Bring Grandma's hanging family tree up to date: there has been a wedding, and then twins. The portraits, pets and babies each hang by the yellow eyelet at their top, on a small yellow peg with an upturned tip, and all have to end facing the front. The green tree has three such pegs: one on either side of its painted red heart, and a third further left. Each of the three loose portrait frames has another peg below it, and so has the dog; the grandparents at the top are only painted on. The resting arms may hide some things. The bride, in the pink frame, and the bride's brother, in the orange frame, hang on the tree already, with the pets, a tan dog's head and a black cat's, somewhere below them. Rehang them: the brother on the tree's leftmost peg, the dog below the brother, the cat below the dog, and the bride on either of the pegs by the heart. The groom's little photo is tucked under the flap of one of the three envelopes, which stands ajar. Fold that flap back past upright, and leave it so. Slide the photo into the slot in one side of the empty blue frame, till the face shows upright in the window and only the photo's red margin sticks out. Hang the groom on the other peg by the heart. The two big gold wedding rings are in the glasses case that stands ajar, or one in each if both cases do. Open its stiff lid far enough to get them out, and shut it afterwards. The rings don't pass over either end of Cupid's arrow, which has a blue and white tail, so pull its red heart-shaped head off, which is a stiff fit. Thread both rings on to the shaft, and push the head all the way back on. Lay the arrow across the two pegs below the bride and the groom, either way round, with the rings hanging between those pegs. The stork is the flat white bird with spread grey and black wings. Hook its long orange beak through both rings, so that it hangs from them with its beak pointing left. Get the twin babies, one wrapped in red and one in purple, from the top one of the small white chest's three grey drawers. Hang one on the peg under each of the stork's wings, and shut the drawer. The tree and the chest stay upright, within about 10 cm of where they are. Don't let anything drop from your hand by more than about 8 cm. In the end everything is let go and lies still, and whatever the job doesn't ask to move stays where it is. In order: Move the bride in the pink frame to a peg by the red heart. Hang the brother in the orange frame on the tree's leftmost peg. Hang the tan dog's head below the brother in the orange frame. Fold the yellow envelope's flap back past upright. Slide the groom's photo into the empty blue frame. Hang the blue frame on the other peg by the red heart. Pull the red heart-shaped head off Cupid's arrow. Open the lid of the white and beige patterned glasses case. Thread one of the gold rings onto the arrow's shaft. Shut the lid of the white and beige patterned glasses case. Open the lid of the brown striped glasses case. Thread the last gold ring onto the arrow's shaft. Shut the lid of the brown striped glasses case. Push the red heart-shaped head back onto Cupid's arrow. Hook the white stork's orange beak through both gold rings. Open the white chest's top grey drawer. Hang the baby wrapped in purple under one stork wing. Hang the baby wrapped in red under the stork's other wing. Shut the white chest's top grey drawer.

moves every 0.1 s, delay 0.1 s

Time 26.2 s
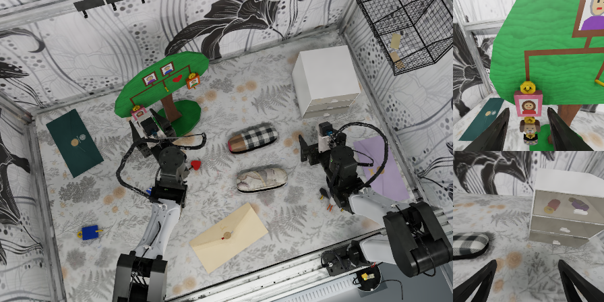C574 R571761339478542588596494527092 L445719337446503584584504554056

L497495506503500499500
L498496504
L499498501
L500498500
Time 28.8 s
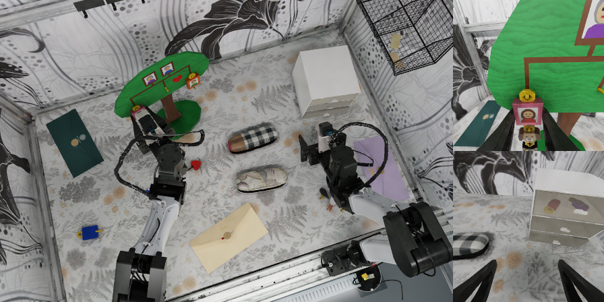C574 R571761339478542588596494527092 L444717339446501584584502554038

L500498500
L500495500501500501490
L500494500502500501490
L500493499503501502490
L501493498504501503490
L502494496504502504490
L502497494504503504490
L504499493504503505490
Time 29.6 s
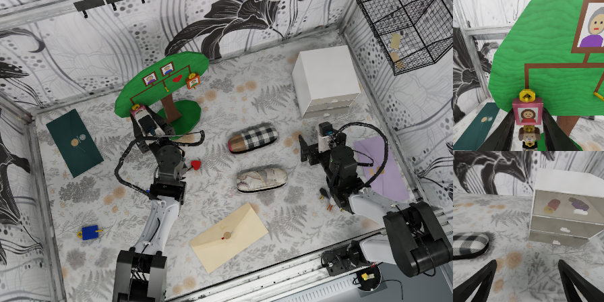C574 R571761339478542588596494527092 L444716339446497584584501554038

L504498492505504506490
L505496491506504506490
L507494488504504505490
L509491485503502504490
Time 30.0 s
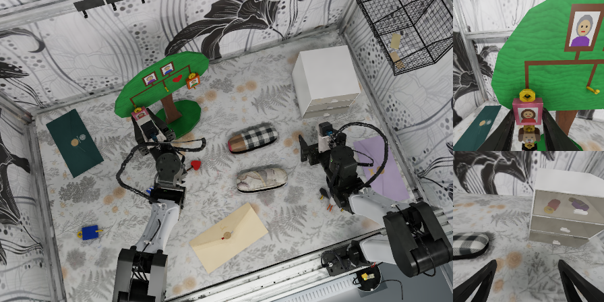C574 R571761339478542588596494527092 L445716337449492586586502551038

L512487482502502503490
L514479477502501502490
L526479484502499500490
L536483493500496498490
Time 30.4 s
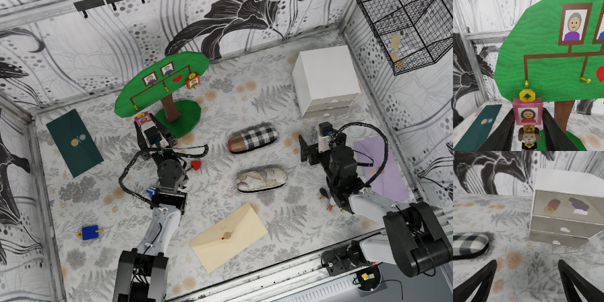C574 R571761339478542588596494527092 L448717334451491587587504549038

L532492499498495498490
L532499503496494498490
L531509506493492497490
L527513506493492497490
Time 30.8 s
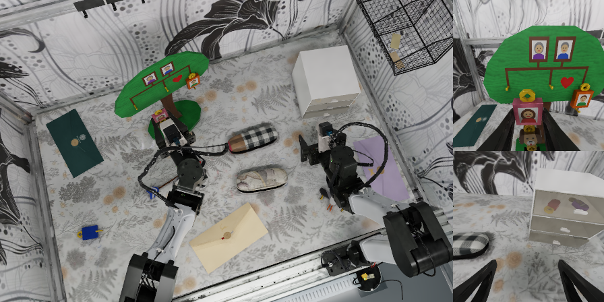C574 R571761339478542588596494527092 L460712335450491586586501551038

L525512509493492497490
L519510510493493498490
L513507510494493498490
L505506510495495499490
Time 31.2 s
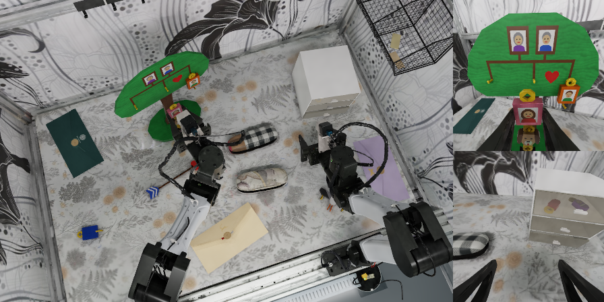C574 R571761339478542588596494527092 L468715339446496584584501554038

L499505509496496499490
L497505509497497500490
L497503508497498500490
L496502504
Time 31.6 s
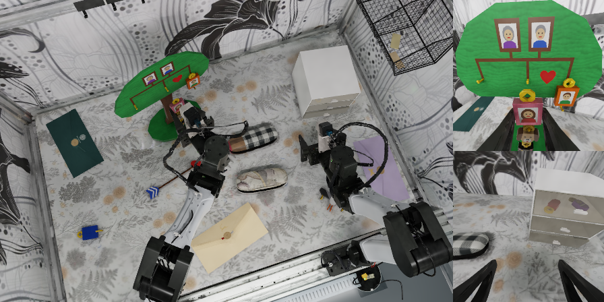C574 R571761339478542588596494527092 L470716343443499582582502557038

L494501504
L494500505
L494500507
L494500507
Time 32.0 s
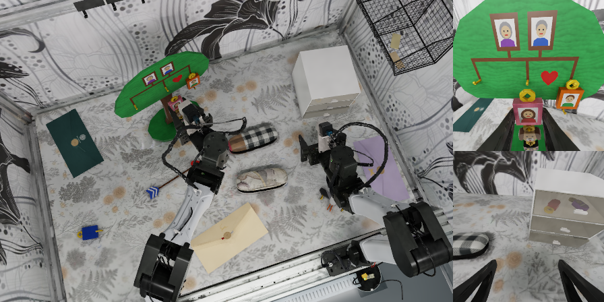C574 R571761339478542588596494527092 L469716344442500581581502558038

L496500505
L498500503
hold
hold
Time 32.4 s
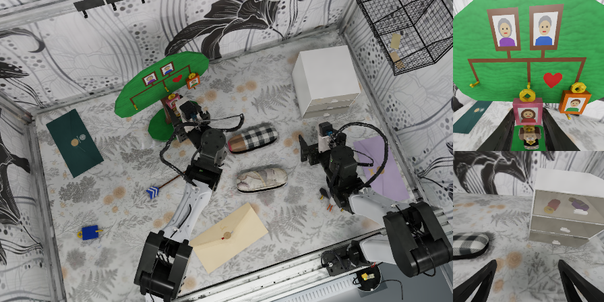C574 R571761339478542588596494527092 L467716346441500581581502559038

hold
hold
hold
hold
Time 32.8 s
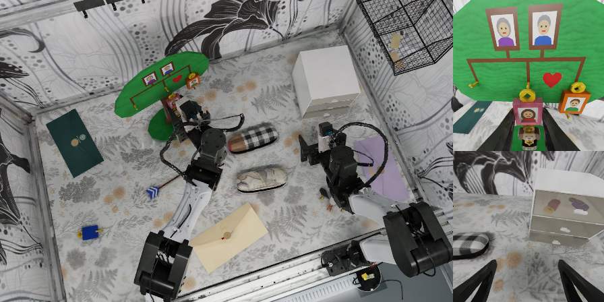C574 R571761339478542588596494527092 L467716346441500581581503559038

hold
hold
hold
hold
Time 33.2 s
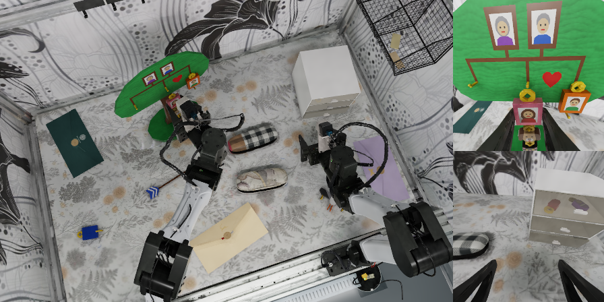C574 R571761339478542588596494527092 L467717346441501581581503559038

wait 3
L498498502
L496498504
L495498506
L495501507
L498504505
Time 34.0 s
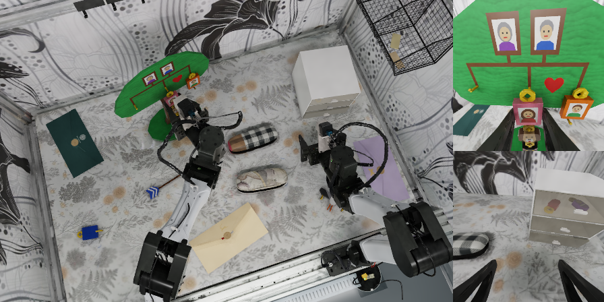C574 R571761339478542588596494527092 L465715347441500581581502559038

L500505503
L501504501
L501503501
L501502501
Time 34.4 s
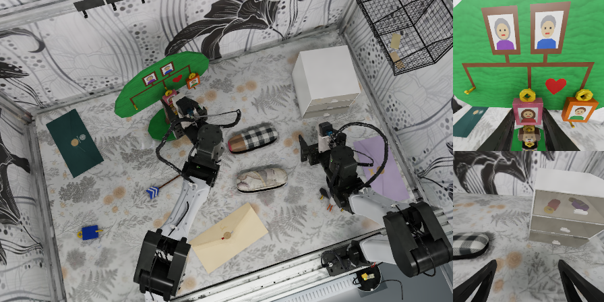C574 R571761339478542588596494527092 L465716348441501581581503559038

L501502500
L501502500
L501502500
L501503500
L501502500
L501502500
L501503500
L501502500
L501502500
L501502500
L501502500
L501502500
L501502500
L501502500
L501502500
L501502500
L501502500
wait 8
L499501501
L499501502500502500490
L498501503
L498500504500502501490
L496500504500502501490
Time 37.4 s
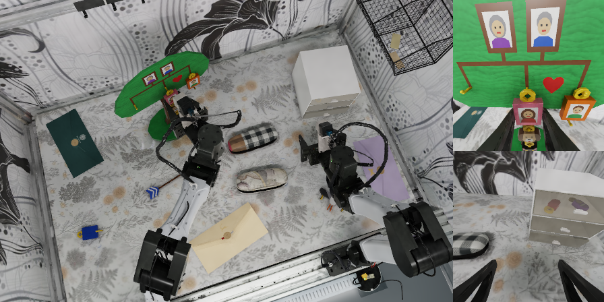C574 R571761339478542588596494527092 L466716349443501582582503557038

L494500504
L494499503
L494498501
L495498501
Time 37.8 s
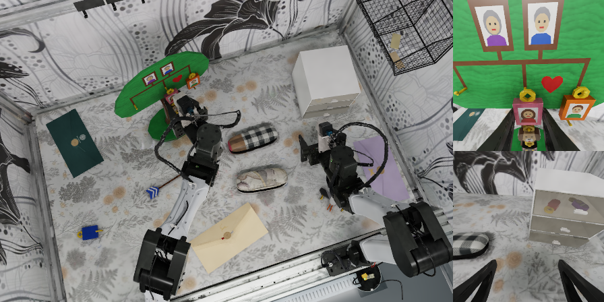C574 R571761339478542588596494527092 L466716350444501583583503556038

L495498501
L495498501
L495498501
L495498501
L495498501
L495498501
L495498501
L496499501
L496499501
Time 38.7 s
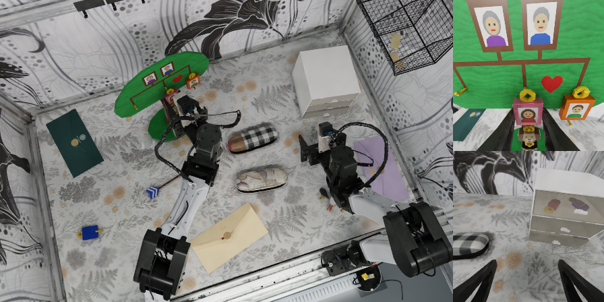C574 R571761339478542588596494527092 L466716350444501583583504556038

L496499501
L495499500
L494499500
L494499500
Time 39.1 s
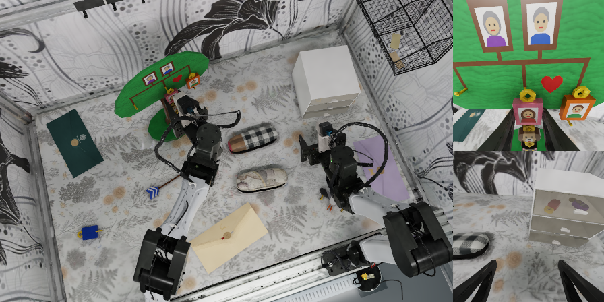C574 R571761339478542588596494527092 L466716350444501583583504556038

L494499500
L494499500
L494499500
L494499500
L494499499
L495499499
L495500499
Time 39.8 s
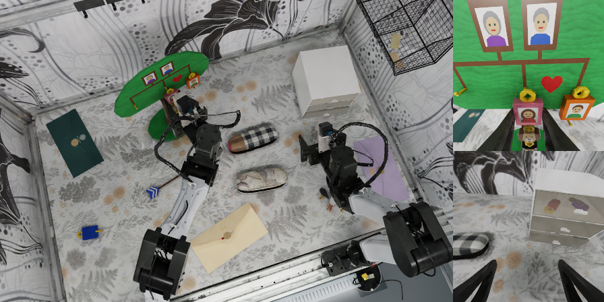C574 R571761339478542588596494527092 L465716350444501583583504556038

L494499500
L494499501
L494499501
L494499501
L494499501
L494499501
L494499501
L494499501
L494498501
L494499501
L494499501
L493499502500500500490
L493499502
L494499502
L494499501
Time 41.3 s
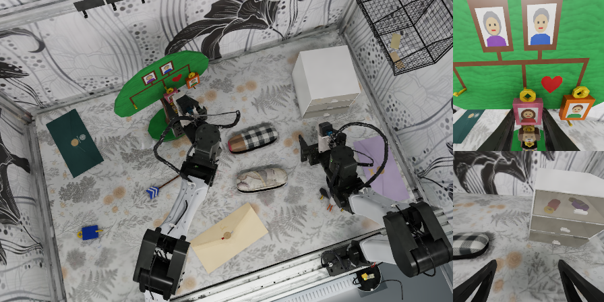C574 R571761339478542588596494527092 L465716350445501583583504555037

L494499501
L494499501
L494499501
L494499501
L494499501
L498499498500498499490
L501500495500497499490
L504500492500495499490
L507500490501494499490
L510499484501495499490
L513497479500496499490
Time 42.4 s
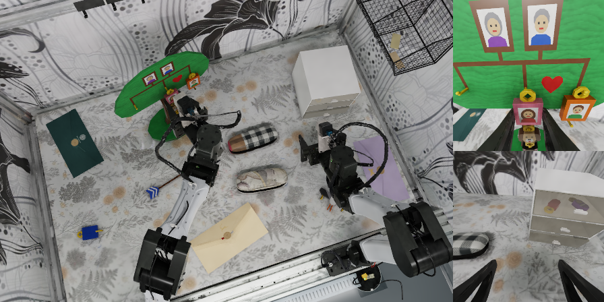C574 R571761339478542588596494527092 L466716349444500583583504556037

L517496472
L520491467501499498490
L519481465503500497490
L515475466504499496490
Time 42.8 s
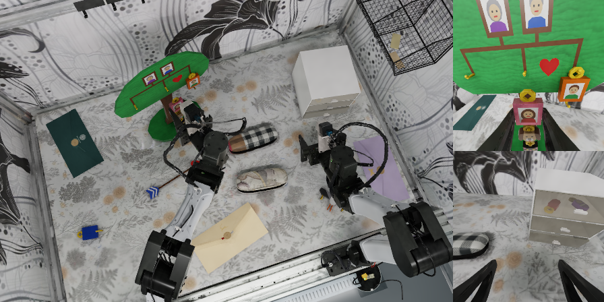C574 R571761339478542588596494527092 L469721344442503582582508557037

L506480479505498496490
L499491491504498496490
L495498501502498497490
L493498506502499498490
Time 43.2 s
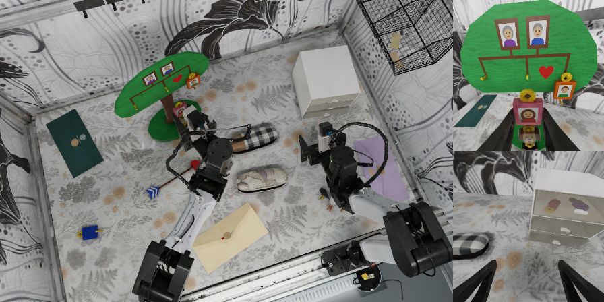C574 R571761339478542588596494527092 L471716340443501582582505557037

L495498506
L497497508
L501494508502500498490
L502492508503500497490
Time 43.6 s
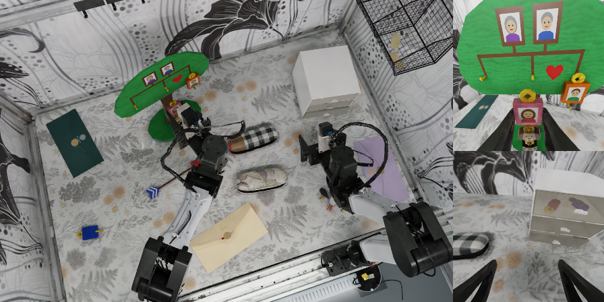C574 R571761339478542588596494527092 L467718342441502581581505559037

L501493506502500498490
L500496505
L500498506
L500498507
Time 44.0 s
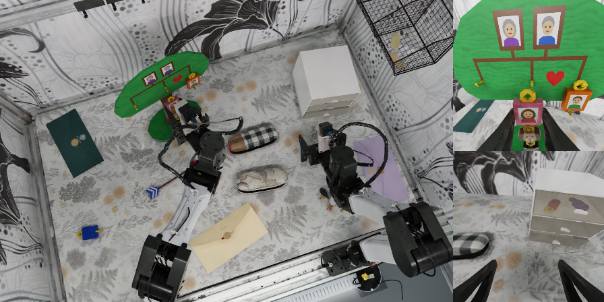C574 R571761339478542588596494527092 L466716344441501581581504559037

L501498506
L503498503
L505498501
L506498500
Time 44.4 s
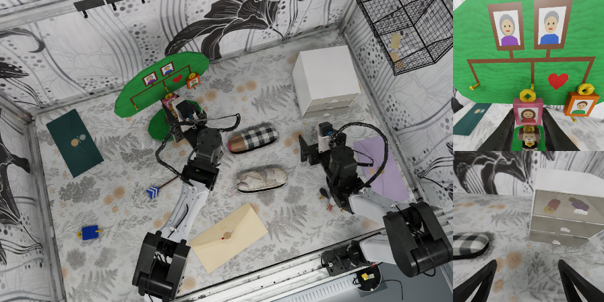C574 R571761339478542588596494527092 L465716346441501581581503559037

L505497500
L505498500
L504499499
L505500499
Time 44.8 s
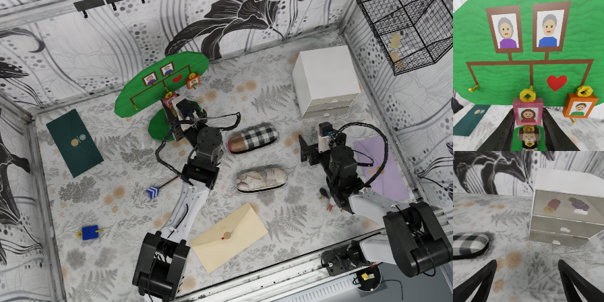C574 R571761339478542588596494527092 L465716347441501581581503558037

L505500499
L505500499
L505500499
L504500499
L503500499
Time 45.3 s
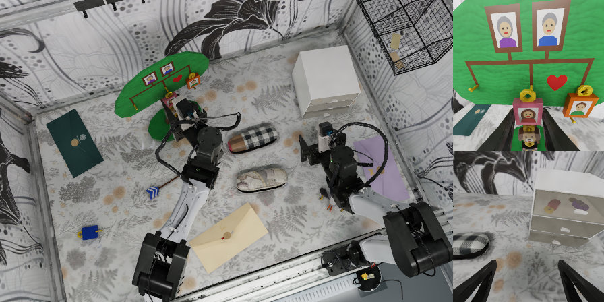C574 R571761339478542588596494527092 L465716347441501581581504558037

L503499499
L503500499
L502500499
L502499499
L502499499
L503499499
L503499499
L503499499
L502499499
L502499499
L502499499
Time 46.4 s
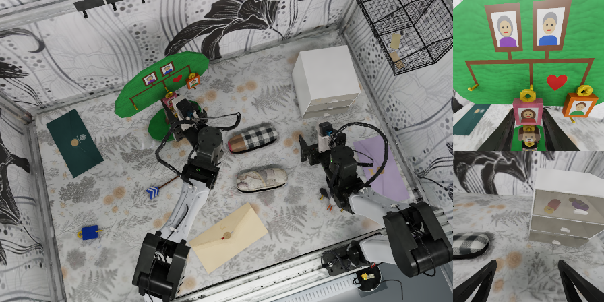C574 R571761339478542588596494527092 L465716347442502581581503558037

hold
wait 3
L498499503
L498500506
L498500506
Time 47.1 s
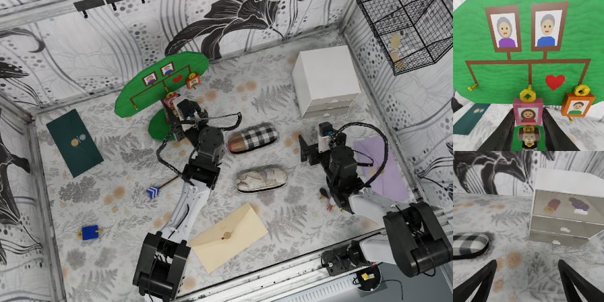C574 R571761339478542588596494527092 L466715347442501581581502558037

L499504504
L499505502
L499505502
L499504501
